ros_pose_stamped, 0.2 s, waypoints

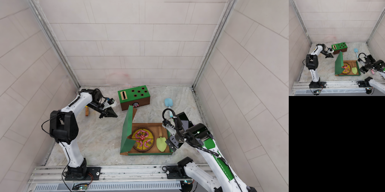R 139 -237 200, 27 15 -95, -66 74 -7, 92. L 298 119 189, -26 -84 -48, 96 -16 -23, 0. Camera -122 -58 893, 64 -2 -77, -2 -100 1
right_pose: {position: {x: 0.1386, y: -0.2371, z: 0.1996}, orientation: {x: -0.357, y: 0.921, z: 0.023, w: 0.154}}
right_gripper: {position: 0.0919}
left_pose: {position: {x: 0.2982, y: 0.1186, z: 0.1891}, orientation: {x: 0.619, y: 0.597, z: -0.446, w: 0.247}}
left_gripper: {position: 0.0000}

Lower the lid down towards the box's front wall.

right_pose: {position: {x: 0.1638, y: -0.2586, z: 0.2044}, orientation: {x: -0.223, y: 0.961, z: 0.042, w: 0.158}}
right_gripper: {position: 0.0928}
left_pose: {position: {x: 0.2728, y: 0.0891, z: 0.2013}, orientation: {x: 0.634, y: 0.578, z: -0.408, w: 0.313}}
